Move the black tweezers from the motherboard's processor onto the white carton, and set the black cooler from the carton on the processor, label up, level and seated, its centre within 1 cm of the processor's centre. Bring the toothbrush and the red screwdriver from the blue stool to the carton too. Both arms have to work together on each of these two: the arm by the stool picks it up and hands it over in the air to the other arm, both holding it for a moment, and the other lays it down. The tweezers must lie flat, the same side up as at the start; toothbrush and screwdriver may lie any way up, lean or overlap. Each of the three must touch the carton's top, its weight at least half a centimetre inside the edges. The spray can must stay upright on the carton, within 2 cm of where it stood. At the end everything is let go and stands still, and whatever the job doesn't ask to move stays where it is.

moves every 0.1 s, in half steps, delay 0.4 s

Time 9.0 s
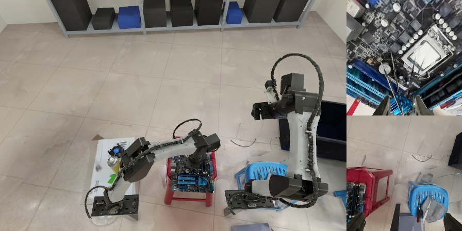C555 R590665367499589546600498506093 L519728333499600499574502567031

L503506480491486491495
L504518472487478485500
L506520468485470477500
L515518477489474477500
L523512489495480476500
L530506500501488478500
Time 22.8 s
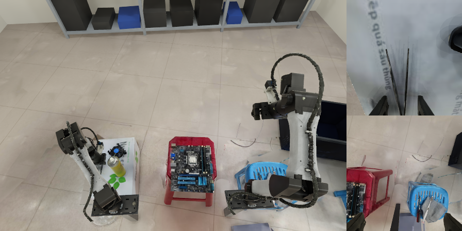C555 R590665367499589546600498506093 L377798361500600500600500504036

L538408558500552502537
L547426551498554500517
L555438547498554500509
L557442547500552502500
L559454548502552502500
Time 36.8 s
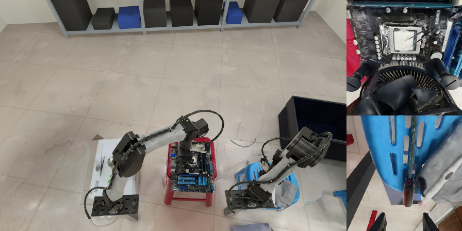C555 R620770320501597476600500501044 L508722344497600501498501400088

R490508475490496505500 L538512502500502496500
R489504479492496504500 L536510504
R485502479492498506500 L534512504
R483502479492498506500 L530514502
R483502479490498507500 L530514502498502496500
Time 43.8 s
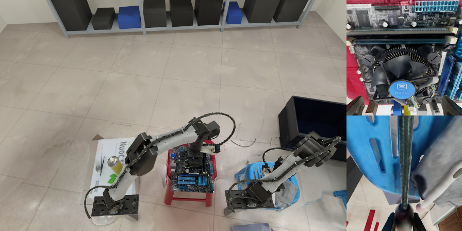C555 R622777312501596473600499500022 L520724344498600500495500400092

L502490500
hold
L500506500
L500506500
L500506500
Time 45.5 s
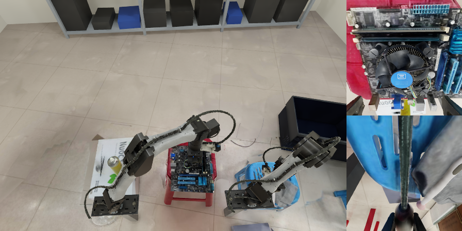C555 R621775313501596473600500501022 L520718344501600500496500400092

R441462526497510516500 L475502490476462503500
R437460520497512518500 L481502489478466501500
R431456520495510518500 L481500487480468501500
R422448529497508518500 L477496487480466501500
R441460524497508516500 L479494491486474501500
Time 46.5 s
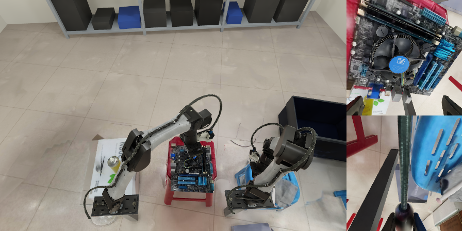C555 R603759328493597475599509507023 L516714344507598481535480409092

R431452512495510520500 L490484497491472491488
R421442517495506522500 L488484497489468489488
R437454518497506518500 L492484502491474491488
R437454516495508518500 L494482502491474489488
R431450512493508520500 L494484500491472489488
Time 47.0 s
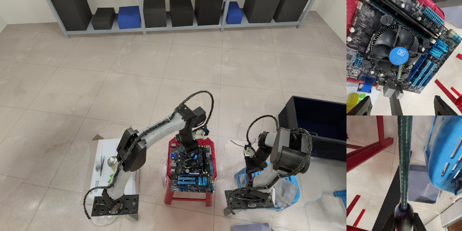C555 R593752332485596475598517505023 L513713343512596475548473417074

R419440517495506522500 L488484497489468489489
R437452516497508520500 L492484500493474490494
R435450512495510520500 L494482502493474488500
R431448512493508520500 L494484502493472486500
R417440517493506522500 L488486501491468487500
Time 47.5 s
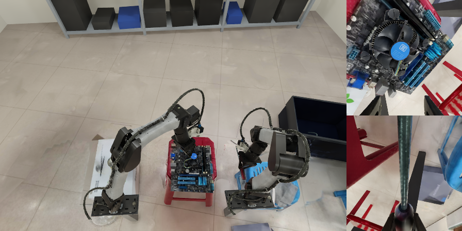C555 R580743335476593474596527507023 L511712342521594471560465429049

R435450516497506520500 L492486502495474488500
R435450514495508520500 L494484504495472484500
R431448512493508522500 L494484502493468482500
R433450516495506520500 L492486502493468484500
R427448519495506520500 L490482507493462480500
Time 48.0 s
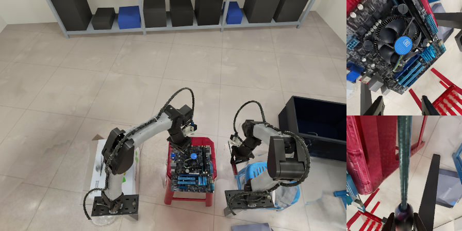C555 R568734339467591474593536508023 L508711342530591471570458442045

R425446519495508520500 L492482506493458478500
R415442521495506522500 L486482507492454474500
R413442525496506524500 L487480509494450472500
R411446526494506524500 L489478513496450470500
R409452526492508525500 L491478515496450470500
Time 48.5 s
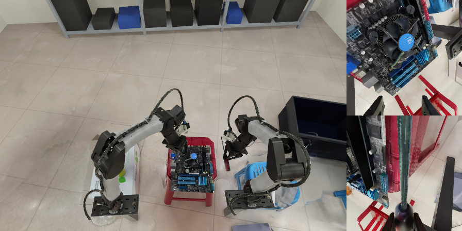C555 R558726341459587473589544507023 L505709341541587473576451458045

R408462528489506523500 L489478517498450470500
R406468530491506523500 L487478517500448470500
R402472534493506522500 L487478517502454472500
R400476536496506524500 L489476521502460474500
R396482537496506524500 L500480524505474480500
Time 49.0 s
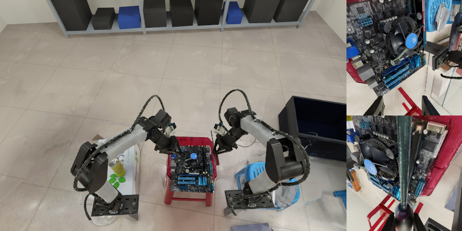C555 R543717345450582473584553508023 L499708340559579484578439484045

R394486537498506524500 L503488520503484488500
R392488533498506524500 L507492516503492492500
R394488533499506522500 L505494512504496494500
R416488529499506520500 L502496508504498496500
R424488527499504518500 L502498506
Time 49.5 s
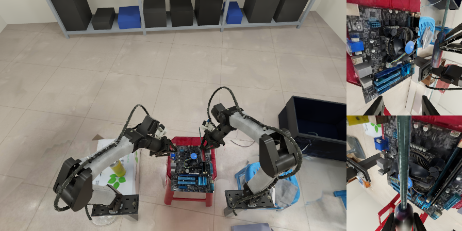C555 R527714348444577470579561506023 L495706341570572499572430503045

R431488524499504518500 L500498506
R431490520499502516500 L500498504
R437490518501502516500 L500496502
R447490517501502516500
R453488519501502514500
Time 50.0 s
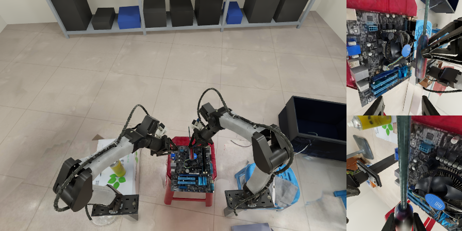C555 R515714349439573469576565504023 L496705342571570501570429504045

R455490519501502514500
R453490517501500514500
R453492515501500514500
R453490513501498514500
R457490515501498514500
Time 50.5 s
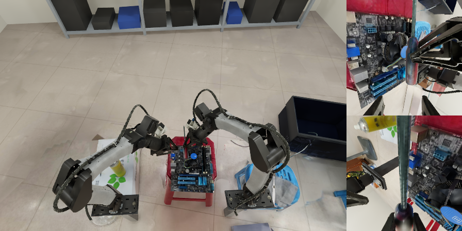C555 R508714350437571469574567502023 L496705343572570502569428503045

R463490514503500514500
R469490514503500512500
R471490514503500512500
R473490512501498512500
R475490512501498512500
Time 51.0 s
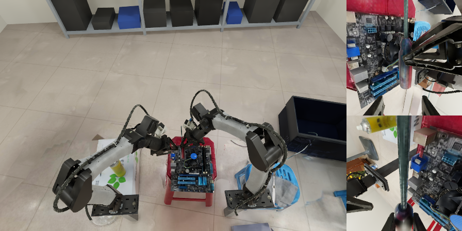C555 R505714350436570469573568502023 L496705343572570502569428503045

R477492509501498510500
R484494507502498506500
R490496505
R496498502
hold
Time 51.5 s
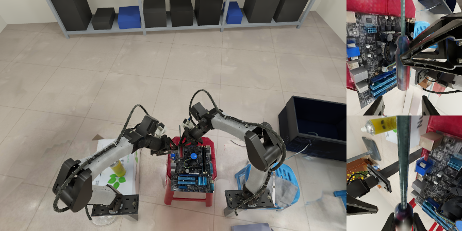C555 R502713351434568470571570502023 L496705343572570502569428503045

hold
hold
hold
hold
hold
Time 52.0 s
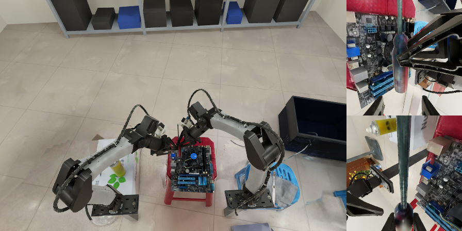C555 R500712352432567470570572503023 L496705343572570502570428503045

hold
L508512503
L516522507502500500500
L517522509
L521524511
L521522515
L523522515
L521522515504498502500
L517520515
L515518515
L515520515
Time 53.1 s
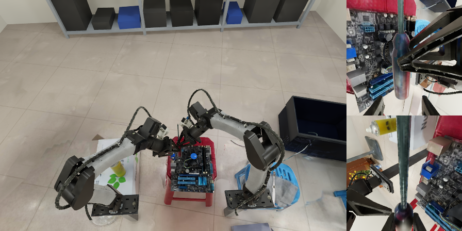C555 R500712352432567470570572503023 L499708342572569501569428503045

L513518513
L511518513
L509514513
L509514513
L507512512
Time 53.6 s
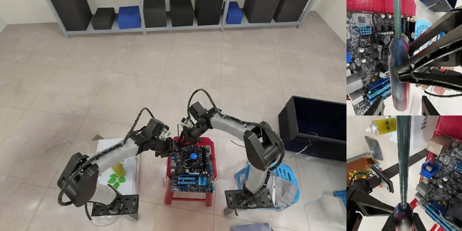C555 R501712352432567470570572503023 L501710342572569501569428502045

L505512512
L503512512
L503512510502498502494
L502510508502498502494
L502504506502498500488
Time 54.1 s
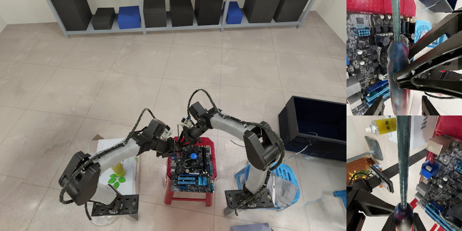C555 R501712352432567470570572503023 L502711343572569501569428502045

L502502504502498500488
L500500502500500500488
L500500500500500500488
L500500498500500500488
L500500500500500500488
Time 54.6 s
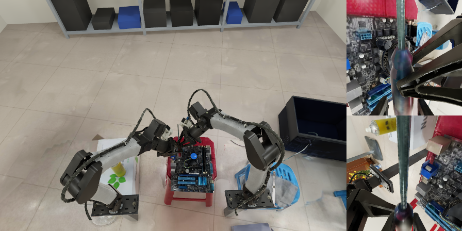C555 R501713352432567470570572503023 L503712344572569503569428502033

L500500500500500500489
L500500500500500500494
L500500498500500500494
L500500498500500500494
L500500498500500500504
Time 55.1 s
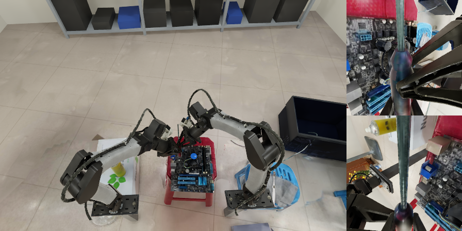C555 R501713352432567470570571503023 L503712344572569503569428502020

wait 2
R500500500500500502524
R500500500500500502524
R500500500500500502516
L500496502
L500494502
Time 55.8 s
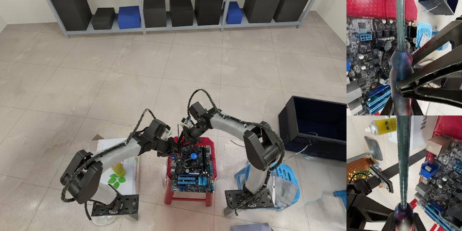C555 R501713352433567470570571503026 L503712344572569503569428502020

L500494502
R512484507 L500494502
R527470514 L500496502
R549458517500500500500 L500496502
R567446522502502498500 L502494500
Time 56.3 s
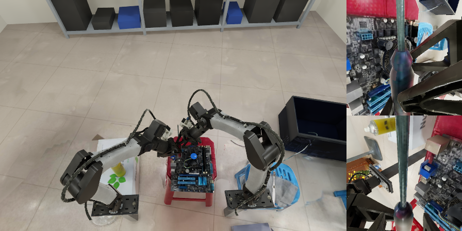C555 R501713352433567470570571503045 L503713344572570503570428502020

R581456511504504496500 L482498503500498502500
R588468495506502494500 L464502504500494504500
R591484482507502492500 L441512512500488506500
R595504476505502488500 L425524517501484510500
R595518476505504486500 L421540519499480514500
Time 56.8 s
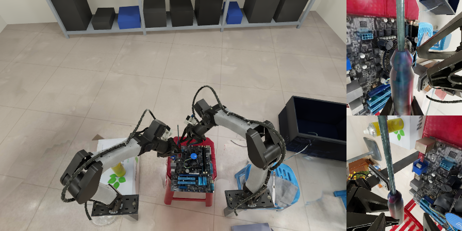C555 R508711355433568470571570501045 L503713344571570503570429503020

R593522478507504484500 L423548523499480516500
R591524478509504483500 L426552527499478516500
R591524480509504481500 L426552533501478516500
R591528478509504481494 L430554534501476518500
R589530478509504479494 L432556538501476518500
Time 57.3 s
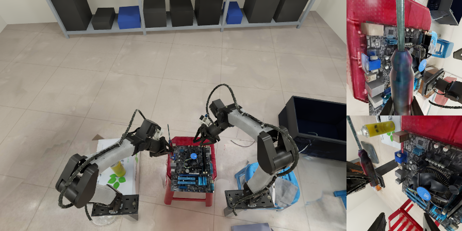C555 R524711354434571475573568500045 L492716347568573509572432512020

R589534476509504479494 L434562540497474520500
R587534477509504479500 L433566542495472520500
R587536477509504479500 L435568542495470520500
R587538479509504477500 L433566542495468520500
R585540481509504477500 L433566544493466520500
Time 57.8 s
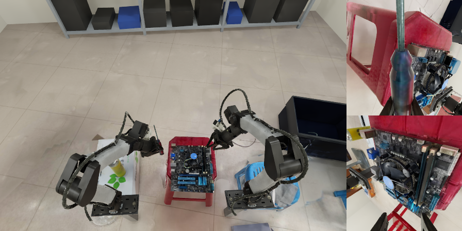C555 R539717351439577480578562498041 L479724352559579517575438524020

R585540483509504477500 L433564544491464521500
R585542481509504477500 L433564546489462519500
R583542481508504475500 L435560548491462519500
R583542481508504475500 L435556556493462518500
R583542481508504475500 L436552558493462518500
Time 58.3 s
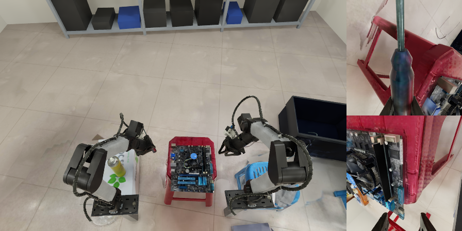C555 R556726346447584486585553494039 L466737361544587523576450542020

R585544481508504475500 L436554558491462519500
R585544479508504475500 L433556554489460517500
R585544479506502474500 L433560548487460517500
R585542479506502474500 L431562542485460517500
R585542479504502474500 L432564540485462517500
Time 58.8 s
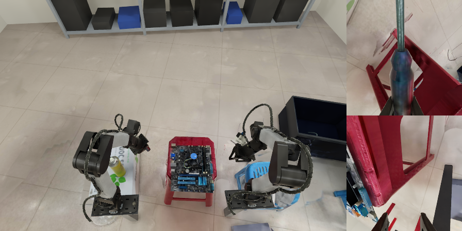C555 R571735342456589491589543490039 L455748368530593523569462562020

R585544475502502476500 L432564538483462515500
R584548473500502476500 L432566534481464515500
R584548471499502476500 L430566530479464513500
R584546471499502476500 L431570522477464513500
R584544473499502476500 L431572516475464512500
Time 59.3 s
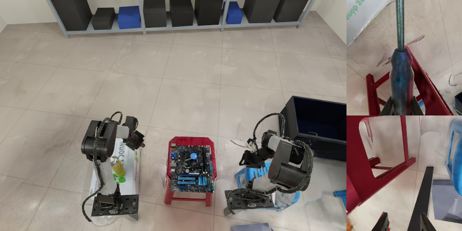C555 R586744338467594498593533485039 L444759379517596521556473579020

R584544473499502476500 L433574510475466512500
R584546471499500478500 L432574508475468512500
R586546471497500478500 L434576506473468510500
R586544471497502478500 L436576504473470510500
R586544471497500478500 L436578500472472508500
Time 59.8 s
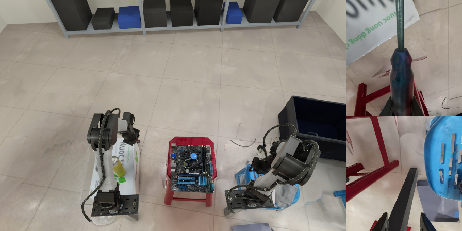C555 R601753333477597500595522479039 L433770390508598517539481590020

R588542472497502478500 L437578494472474508500
R588542472497502478500 L445582487474476506500
R589538478497500480500 L455580481476480505500
R573524485499498482500 L468564470478486505500
R565520488497498484500 L482550463480492505500
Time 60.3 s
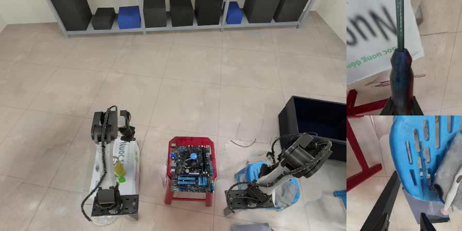C555 R615762327486599501596513475039 L422782399503599510523490597020

R555518485497500488500 L488538463482494505500
R549520483495502490500 L488536467484496505500
R543518481496502492500 L488536469486496505500
R533512486496500492500 L490534465486496503500
R529508486494502494500 L490532465486496503500
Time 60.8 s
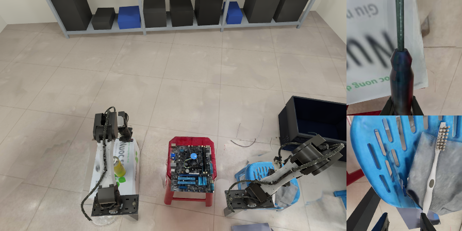C555 R627769324495600502596505473039 L417792401502600505515495599020

R527508486494502496500 L490530467486496505500
R527508484494502496500 L490530469488496505500
R525510482494502496500 L490528469488496505500
R521508483494502496500 L488528469488496505500
R519508485494502498500 L488528469488496505500
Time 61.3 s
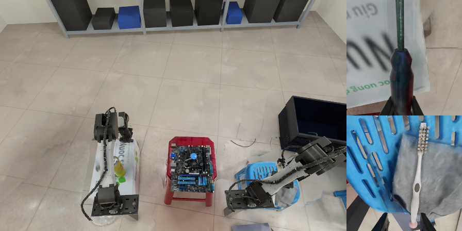C555 R633772323499600502596502473039 L417794401502600504515496599020

R517504487494502498500 L490528469488498505500
R513502489494502498500 L490528469488498505500
R509502489494502498500 L488526471488496505500
R505502488494504500500 L490522473490498503500
R505502488494504500500 L493512480492498502500
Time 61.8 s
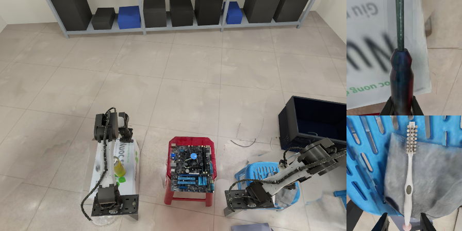C555 R636774322500600502596500473039 L417794401502600504515496599020

R503502488494504500500 L493502490
R503500490 L498500492
R500500492 L500500494
R498500494 L502502496
R496500496
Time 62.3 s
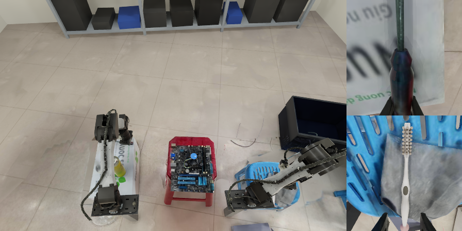C555 R637774322501600501596499472039 L415798398500600500514500599020

R496500498
hold
hold
hold
R498520500 L500500502500500498526
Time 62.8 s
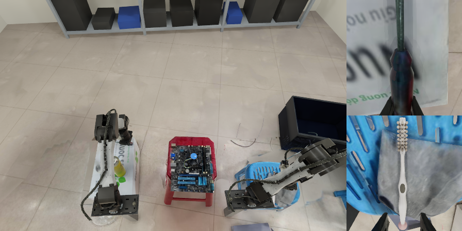C555 R638774320501600499596499472039 L415798397499600499514501599020

R498540500 L500500502500500498526
R500558500 L500484508500500498517
R508562503 L501472510
R521548509505502492500 L501446512
R527534512505502488500 L501422514
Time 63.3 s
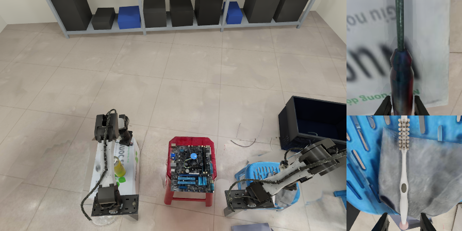C555 R637776320499600498596500471039 L415798397499600498514502599036

R527520512505500488500 L501412516
R521514511505500490500 L500404524508500500500
R512508507504500494500 L499424522508500500500
R510504507 L501450512
R508502505 L502468504
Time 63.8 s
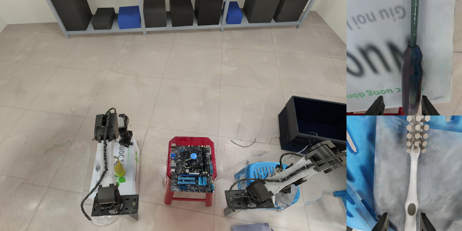C555 R635786319497600497596502471039 L415795396500600495513505599045

R508502505 L502474502
R506502506504498496494 L502474506
R506502506504498496494 L501474510
R506502506502498496488 L501476514506500500500
R502502504502498498488 L501484512
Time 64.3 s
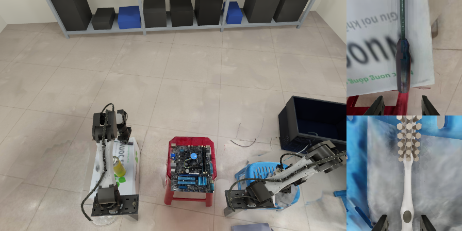C555 R636787320499600498596501470039 L415788398500600496513504599045

R498502502502498500488 L500494504
R496500502500498502488 L502504498
R494500500500500502489 L502506496
R494500500500500502491 L500504498
R496500498500500502493 L500504500
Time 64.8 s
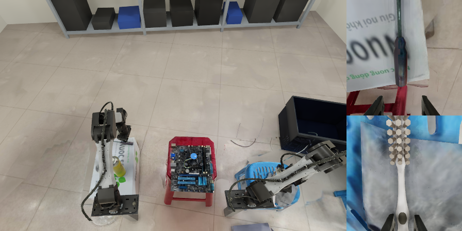C555 R638787320501600499595499470023 L415784400500600498513502599045

R496500500500500502495
R496500500500500502495
R496488500500500502504
R498474500
R498462500
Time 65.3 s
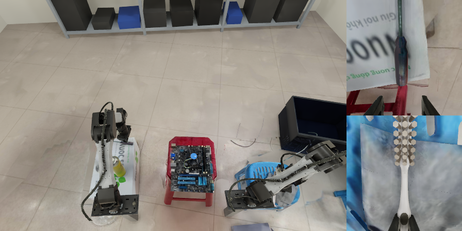C555 R638787320501600499595499470011 L415784399500600498513502599045

R500454502
R506452504
R508458503
R502464502
R502466502
